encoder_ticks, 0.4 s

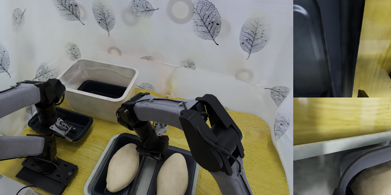R joints 66 126 97 -81 10 66, 156 -35 51, 0 -39 -92, 3 -92 39, 7. L joints 14 56 28 -61 -11 103, 104 397 48, -5 20 -98, -100 -3 4, 34. Camera -179 -108 692, 66 25 -70, 35 -94 0
2801,3485,3156,1121,2160,2804,7,2208,2680,2367,1349,1919,3221,34

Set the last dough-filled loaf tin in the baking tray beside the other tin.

2801,3485,3155,1121,2160,2805,0,2215,2705,2357,1385,1920,3234,35
